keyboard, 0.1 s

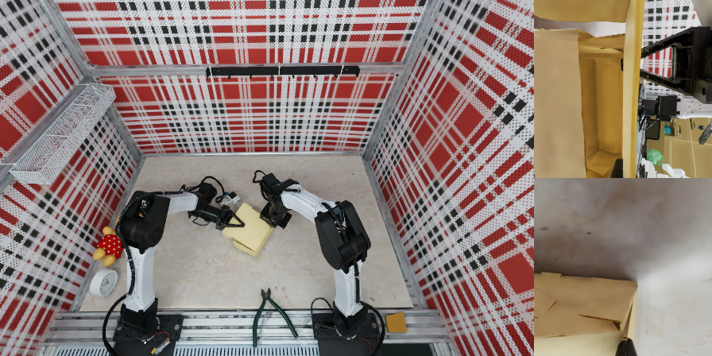R 14 822 446, -18 98 4, 85 17 -49, 0. L -105 808 441, 93 25 -26, 22 -97 -12, 2. Camera 875, -1 77 64, 100 1 0

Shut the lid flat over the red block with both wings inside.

R> d1 w1 i1 j2 L> d1 r5 i2 j4 x2
